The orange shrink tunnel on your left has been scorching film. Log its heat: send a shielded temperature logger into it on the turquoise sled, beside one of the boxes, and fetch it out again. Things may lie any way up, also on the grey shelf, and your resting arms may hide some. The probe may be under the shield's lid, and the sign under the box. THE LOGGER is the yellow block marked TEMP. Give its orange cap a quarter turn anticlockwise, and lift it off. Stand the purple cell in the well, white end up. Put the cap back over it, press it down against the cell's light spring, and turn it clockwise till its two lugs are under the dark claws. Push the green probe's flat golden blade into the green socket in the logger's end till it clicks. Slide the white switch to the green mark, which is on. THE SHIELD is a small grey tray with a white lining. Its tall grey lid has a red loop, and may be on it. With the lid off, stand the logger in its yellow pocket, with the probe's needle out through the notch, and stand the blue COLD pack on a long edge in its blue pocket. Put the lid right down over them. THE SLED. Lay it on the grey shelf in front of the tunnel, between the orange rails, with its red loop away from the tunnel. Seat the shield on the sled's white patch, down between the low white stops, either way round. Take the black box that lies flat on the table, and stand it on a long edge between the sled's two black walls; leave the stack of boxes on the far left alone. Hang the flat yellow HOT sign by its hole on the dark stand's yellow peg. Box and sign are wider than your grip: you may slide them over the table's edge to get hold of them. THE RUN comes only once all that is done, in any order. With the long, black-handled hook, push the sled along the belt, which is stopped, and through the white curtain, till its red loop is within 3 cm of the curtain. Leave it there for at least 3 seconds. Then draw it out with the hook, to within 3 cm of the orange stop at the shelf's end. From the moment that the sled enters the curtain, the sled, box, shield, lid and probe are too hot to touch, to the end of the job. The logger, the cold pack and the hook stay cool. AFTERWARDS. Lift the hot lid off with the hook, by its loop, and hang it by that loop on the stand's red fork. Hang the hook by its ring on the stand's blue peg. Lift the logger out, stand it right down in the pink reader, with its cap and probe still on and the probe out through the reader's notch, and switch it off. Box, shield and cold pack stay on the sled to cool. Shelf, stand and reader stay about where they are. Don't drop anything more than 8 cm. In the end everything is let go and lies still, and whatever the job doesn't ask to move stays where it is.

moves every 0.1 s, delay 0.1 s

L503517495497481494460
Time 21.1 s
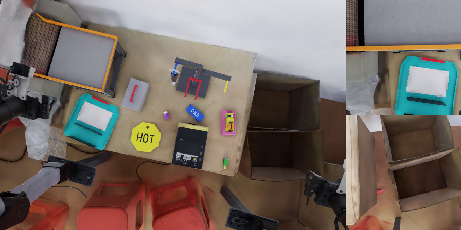C585 R615674214513588546596500474092 L401677278512590541596500472092

L505535490494462489460
L509549482491451486460
L509548480494447487477
L509546481497445488486
L510547482499444489500
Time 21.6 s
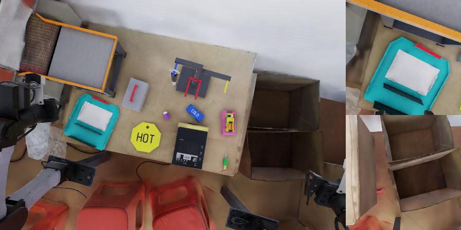C585 R615674214513588546596500474092 L406695270507595530599489512032

L510549483501443490500
L511550483502442491500
L511551482505443493500
L511551481506445494500
L510548481507454496500
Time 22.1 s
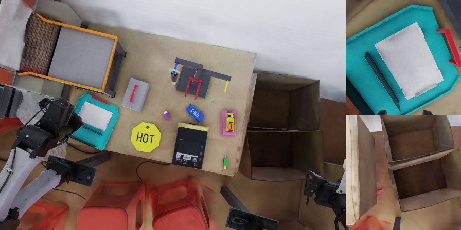C585 R615674214513588546596500474092 L413719258498597523574486565031

L509544481506462497500
L504530491507473498500
L499520500506481498500
L494515504504487501500
L490516500502492503500
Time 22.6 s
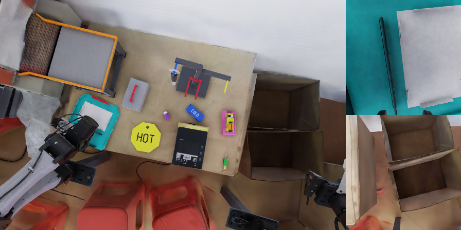C585 R615674214513588546596500474092 L418734251494597524549482585031

L489512499501495505500
L490507498501496504500
L492502500501497504500
L491502499500497504500
L490502498500498505500
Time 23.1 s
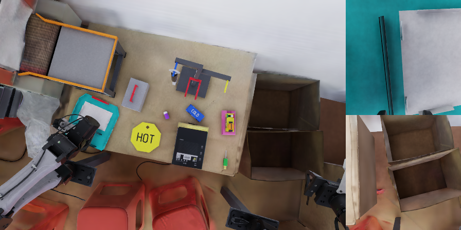C585 R615674214513588546596500474092 L418737252494597525545480587031

L491502498500498505500
L491502498500498504500
L493502497499499503500
L494502497
L496501497
